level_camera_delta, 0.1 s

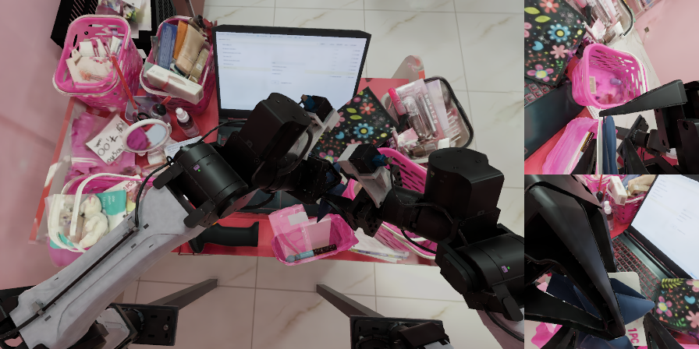R 117 476 119, -68 57 46, 61 8 79, 59. L 103 462 128, 76 64 9, 58 -61 -54, 25. Camera 735, -2 96 28, 100 2 0

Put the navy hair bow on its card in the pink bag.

R500500500500500500494 L499503501500500501490
